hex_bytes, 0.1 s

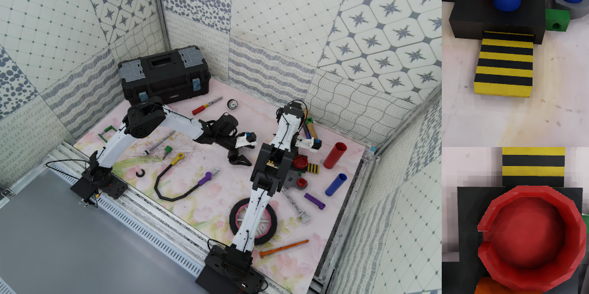R 289 914 558, 29 95 -8, -26 0 -97, 35. L 123 944 575, 81 55 -19, -21 -4 -98, 87. Camera 964, 0 84 55, 100 0 0

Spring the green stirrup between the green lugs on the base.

800800800800800800FFF7F280477C8537F97A9080
